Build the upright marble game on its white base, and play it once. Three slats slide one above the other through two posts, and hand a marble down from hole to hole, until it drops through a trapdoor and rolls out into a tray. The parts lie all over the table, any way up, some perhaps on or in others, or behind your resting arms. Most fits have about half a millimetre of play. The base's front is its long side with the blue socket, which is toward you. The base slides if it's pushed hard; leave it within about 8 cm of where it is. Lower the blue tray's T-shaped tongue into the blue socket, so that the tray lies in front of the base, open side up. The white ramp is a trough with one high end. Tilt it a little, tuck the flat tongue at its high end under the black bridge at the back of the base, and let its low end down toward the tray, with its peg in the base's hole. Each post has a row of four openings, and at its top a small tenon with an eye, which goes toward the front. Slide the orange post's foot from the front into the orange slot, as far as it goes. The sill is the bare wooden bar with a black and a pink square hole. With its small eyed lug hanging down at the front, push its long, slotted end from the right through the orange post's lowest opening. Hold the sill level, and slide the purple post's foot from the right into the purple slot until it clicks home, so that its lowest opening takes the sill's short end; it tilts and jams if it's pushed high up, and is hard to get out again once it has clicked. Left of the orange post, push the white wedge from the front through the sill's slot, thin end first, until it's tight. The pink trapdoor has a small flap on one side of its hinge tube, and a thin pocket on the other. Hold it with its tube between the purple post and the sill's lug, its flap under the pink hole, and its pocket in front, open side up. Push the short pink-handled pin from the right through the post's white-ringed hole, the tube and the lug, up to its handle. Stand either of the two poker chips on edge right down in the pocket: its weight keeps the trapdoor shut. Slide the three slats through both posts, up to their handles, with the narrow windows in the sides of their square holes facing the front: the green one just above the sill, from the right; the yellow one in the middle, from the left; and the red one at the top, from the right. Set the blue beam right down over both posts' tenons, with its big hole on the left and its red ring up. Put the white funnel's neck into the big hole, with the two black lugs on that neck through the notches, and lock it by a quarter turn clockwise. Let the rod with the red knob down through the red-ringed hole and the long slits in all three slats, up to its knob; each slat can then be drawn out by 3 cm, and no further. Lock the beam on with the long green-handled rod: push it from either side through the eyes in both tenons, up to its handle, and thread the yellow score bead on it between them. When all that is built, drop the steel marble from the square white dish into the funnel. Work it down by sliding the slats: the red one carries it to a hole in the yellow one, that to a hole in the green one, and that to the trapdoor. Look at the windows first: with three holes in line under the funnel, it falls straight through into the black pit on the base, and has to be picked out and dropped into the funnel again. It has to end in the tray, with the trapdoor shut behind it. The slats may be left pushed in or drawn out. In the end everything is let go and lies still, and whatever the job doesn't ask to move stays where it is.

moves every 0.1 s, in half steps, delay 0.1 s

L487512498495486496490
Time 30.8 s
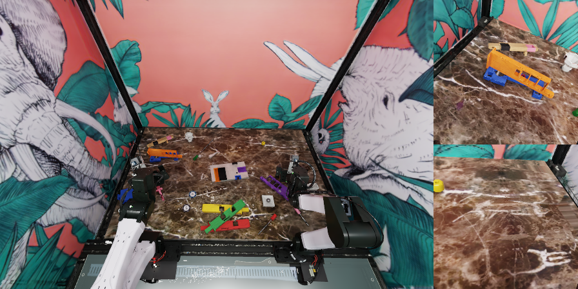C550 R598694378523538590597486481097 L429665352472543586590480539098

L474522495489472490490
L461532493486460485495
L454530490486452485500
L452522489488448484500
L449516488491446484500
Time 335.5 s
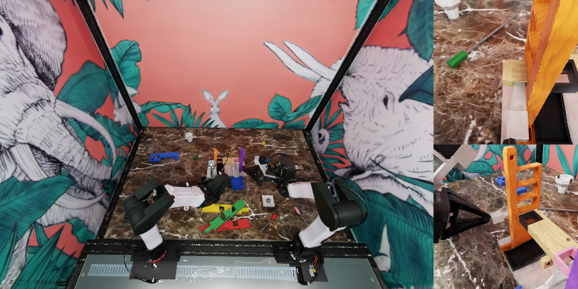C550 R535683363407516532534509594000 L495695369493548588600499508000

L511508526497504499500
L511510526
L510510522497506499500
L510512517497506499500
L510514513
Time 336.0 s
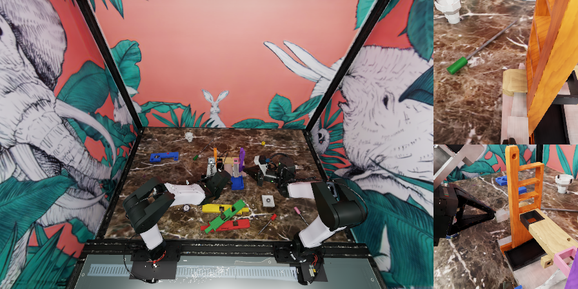C550 R535683363407516532534509594000 L496694371493548588600499508000

L510514513
L509514511
L509514511
L509514511
L509514511
L509514511
L508512509
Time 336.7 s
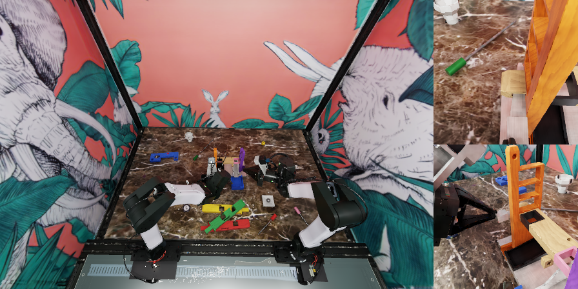C550 R535683363407516532534509594000 L496694372494548588600499508000

L509512507
L500500500500500500500
L500500500
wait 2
L500504504
L502506511497502499500
L503506512
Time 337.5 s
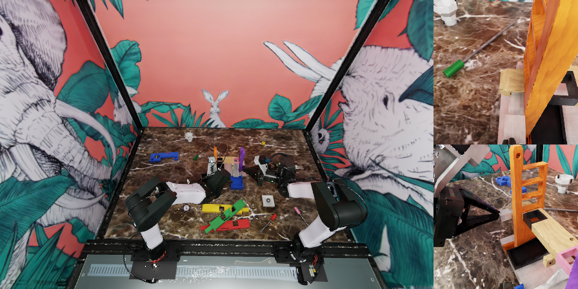C550 R535683363407516532534509594000 L496695373494547588600499508000

L504508514
L505512513
L504512511496504500500
L504510507
L504510502
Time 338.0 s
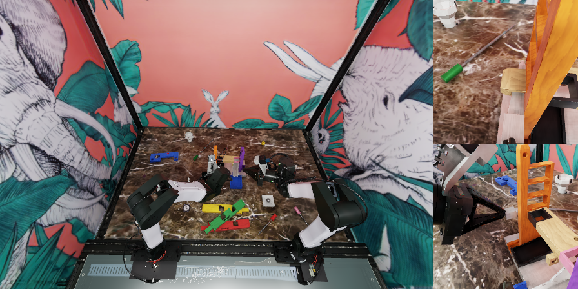C550 R535683363407516532534509594000 L496695375494547588600498508000

L503510501
L502510499
L502510499
L502510499
L502510499
L502510499
L503510498
L502508499
L502506499
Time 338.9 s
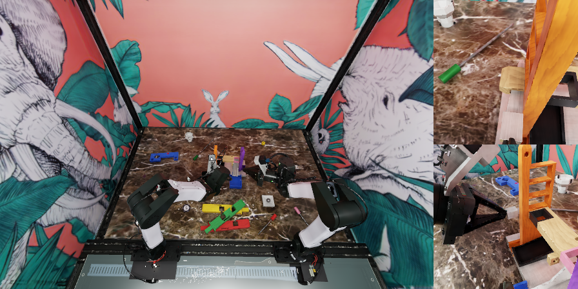C550 R535683363407516532534509594000 L497697376496549587600498506000

hold
L499490498
L497490499
L497488499
L497490499
L497488499
L497488499
L497490499
L497488499
L497488499
L497488499
L497488499
L497488499
L497488499
R519504493488504488538 L497488488
R538510485479508475538 L495488475
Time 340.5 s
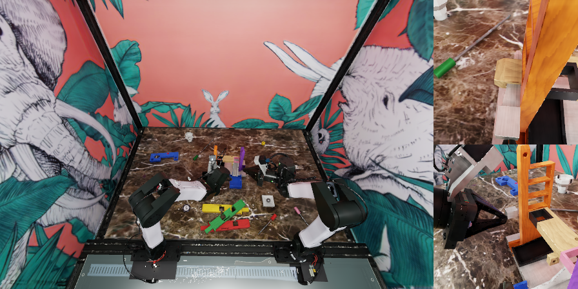C550 R535683363407517532534510594007 L497698376496551586600499505000

R549512481474512467524 L485478451502494499500
R553520483470514464500 L478466427499492498500
R547538482466512466500 L471462422499490498500
R547548477462510467500 L445474430494484497500
R549542476464510466500 L419498436486478499500
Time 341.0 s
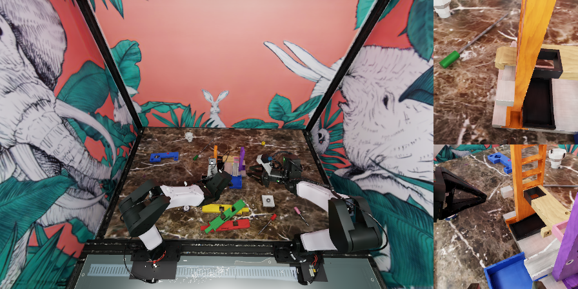C550 R542683359414537534542514590037 L497692366498551586600496505000

R549530476467510468500 L405512440481476499500
R549522476469510467500 L402514439478474499533
R549522473469510467500 L399516439477474497533
R549522473469510467500 L402518439476476498522
R550522471469510467500 L403520434473478497500
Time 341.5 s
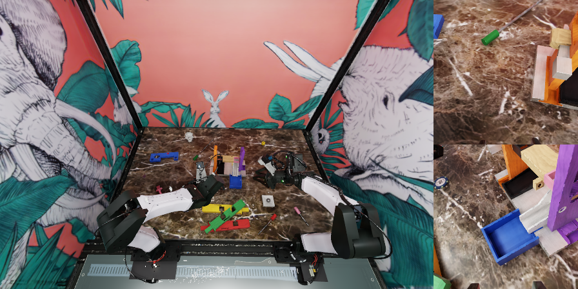C550 R549686357424556532549519585037 L483691357489559580598495517032

R552520470469510467500 L405522433473478497500
R552518470470508469500 L408524434473480497500
R552516470470510469500 L407524432471480498500
R551516468470510469500 L407526429470480497500
R551516468470510469500 L410524430471480498500
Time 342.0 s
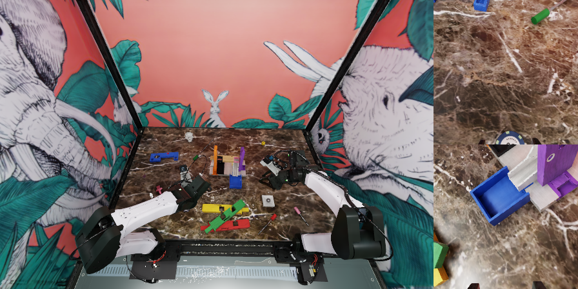C550 R557688353437573527558521579037 L467691348482570570595494530033

R552516470470510469500 L411526427471480498500
R553514469470510469500 L411526427468482498500
R552516470468510470500 L414526428468482498500
R552518467466510469500 L415526427468484498500
R554520466466510469500 L419528425467488499500
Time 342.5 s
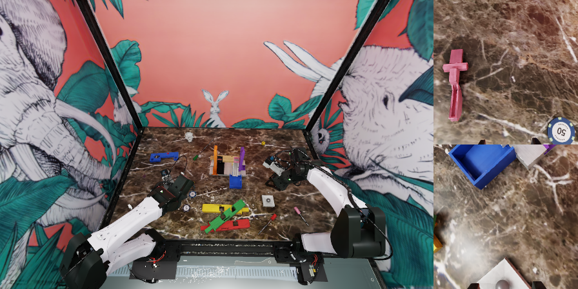C550 R565689350453586519566519572037 L451692339477579557589494545033

R554518466466510469500 L421528426467490499500
R559516463464514466500 L449524442473496502500
R565516460461516461500 L479524457480504502500
R571516456457518458500 L499524470485508502500
R574516452456518456500 L498520478488506503500
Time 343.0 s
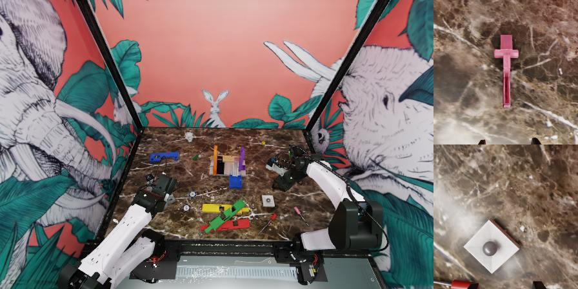C550 R574692346473596508574516566037 L439692332475585547585496553033

R575516449453518456500 L498516480492504502500
R576514448454518453500 L497514483492502502500
R575510449456518456500 L495514484494502501500
R567506452460518459500 L496514486495502503500
R559502454464516466500 L496514486495500503500
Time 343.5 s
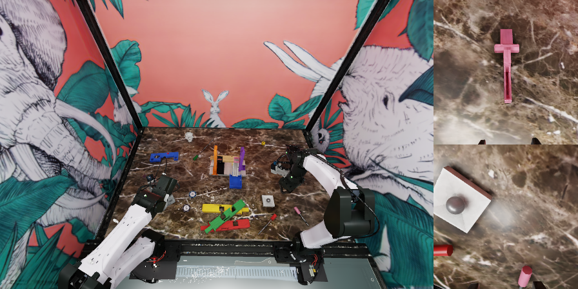C550 R586695341498599489582508556037 L440693331476586545586497551033

R543498463471512475500 L496514486495500503500
R538496466474510480500 L496514486
R533494469475508482500 L496514486
R531496470475508482500 L496514486495500503500
R530496468475508482500 L494514485495500503500
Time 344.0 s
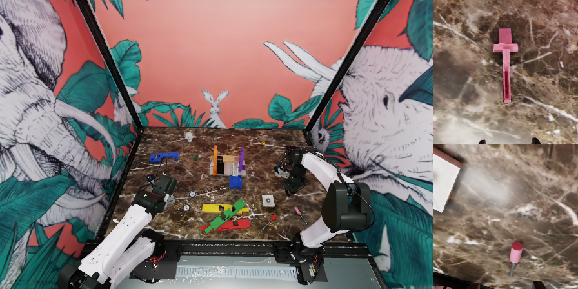C550 R591696339510597479586502551037 L440693331476586545586497551033

R530496468476508484500 L494514485495500503500
R530494468476508484500 L494514485
R525494471477508485500 L494514485
R520494474481506491500 L494514485
R515492475483504494500 L495510487
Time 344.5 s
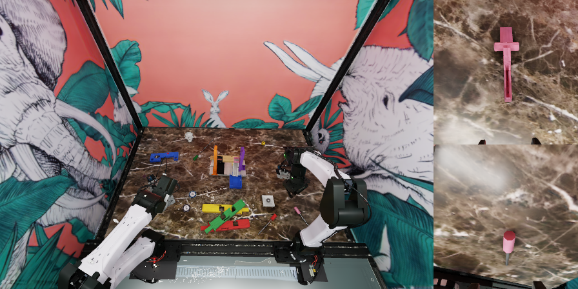C550 R595696337517595473587499549037 L440693330476586545586498551033

R514490476485504495500 L497508490
R512490477485504495500 L495508491
R510492478485504495500 L495508491
R510492478485504497500 L496506493
R510492478485502497500 L498508492
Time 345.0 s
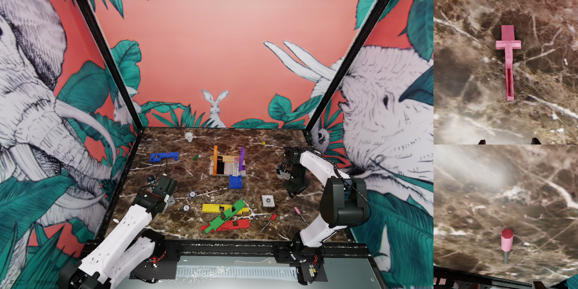C550 R595696337518595473588498548037 L440694330475586544586499551033

R510492478485502497500 L498506492
R509492476485502497500 L498506492
R509492476485502497500 L496506493
R509492476485502497500 L495506491
R509492476485502497500 L498506492
R509492476485502497500 L498506492
R508492479486502496500 L498506492
R505494485489502497500 L496506493
R504496491495500499500 L495506491
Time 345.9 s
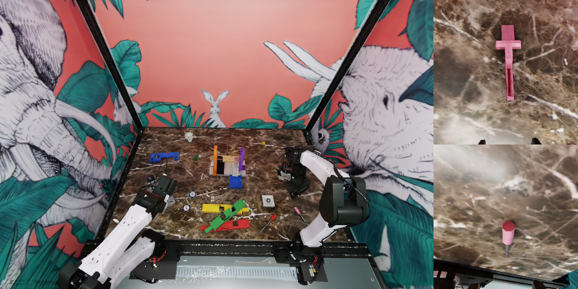C550 R596696335518593468588499547037 L440694330475586544586499551033

R501496495 L496506493
R501498495 L498506492
R501498495 L498506492
R501498495 L498506492
R501498495 L496506493
R501498495 L496506493
R501498495 L496506493
R501498497 L498506492
L498506492
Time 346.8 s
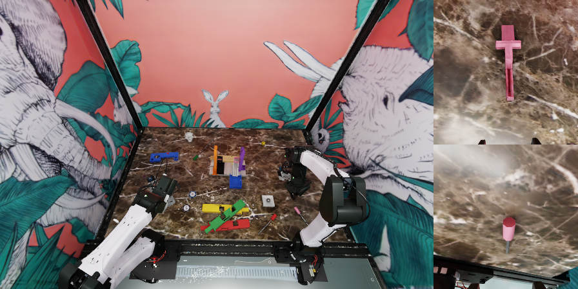C550 R596696334519593467588499547037 L440694330475586544586499551033

L498506492
L496506493
L496506493
L493530504
L489554516498498501500
L488570528
L493564539502498499500
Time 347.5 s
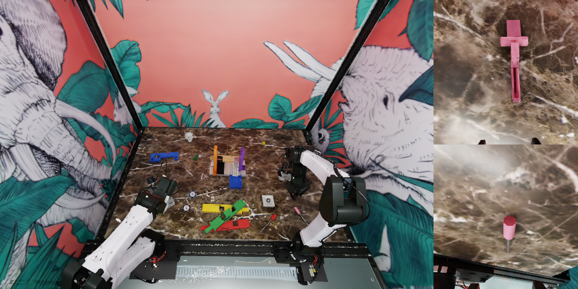C550 R596695334519592466588500547037 L438699330474587541585501552033

L501544541508502498500
L501530541511502496500
L501524537511502496500
L499522533510502497500
L501516525508502498500
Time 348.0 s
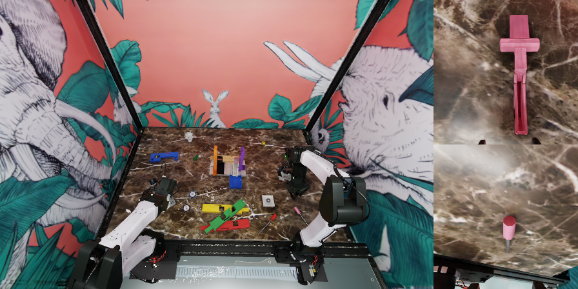C550 R596695334519592467588499547037 L436709334473588539585503553033

L499514519506502499500
L499512519506502499500
L497516515
L496518514
L496516514
